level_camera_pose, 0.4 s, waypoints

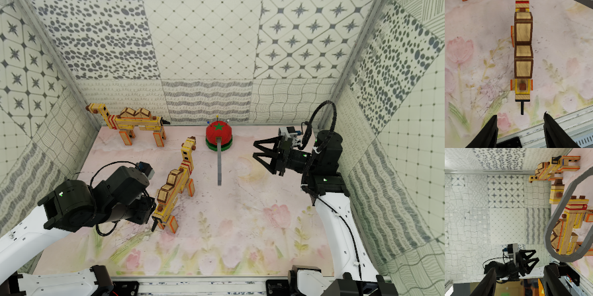R 98 514 411, -93 6 37, 7 100 -1, 50. L -221 607 289, 16 87 47, 95 -1 -32, 49. Camera 869, 0 77 63, 100 0 0
R525629353407506537507600499050 L445652322516587547595499468049

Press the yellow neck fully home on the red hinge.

L444653321514588545595501468049
